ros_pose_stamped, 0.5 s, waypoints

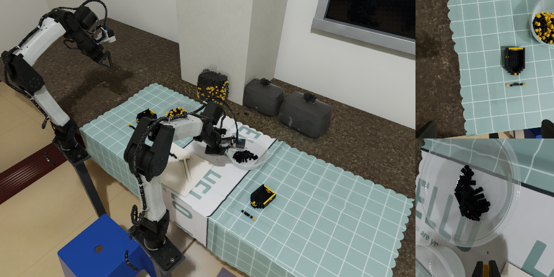R 400 -248 121, 55 -13 -83, -77 -46 -44, 6. L 274 356 310, 46 -1 -89, 2 -100 2, 94. Camera -197 -759 921, 51 52 -69, 71 -70 0
right_pose: {position: {x: 0.4001, y: -0.2485, z: 0.1210}, orientation: {x: -0.808, y: 0.510, z: -0.278, w: 0.094}}
right_gripper: {position: 0.0056}
left_pose: {position: {x: 0.2744, y: 0.3559, z: 0.3100}, orientation: {x: 0.972, y: 0.011, z: 0.235, w: 0.009}}
left_gripper: {position: 0.0940}

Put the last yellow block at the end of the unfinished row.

right_pose: {position: {x: 0.3332, y: -0.4040, z: 0.0651}, orientation: {x: -0.680, y: 0.688, z: -0.250, w: -0.047}}
right_gripper: {position: 0.0000}
left_pose: {position: {x: 0.2743, y: 0.3559, z: 0.3101}, orientation: {x: 0.972, y: 0.010, z: 0.235, w: 0.009}}
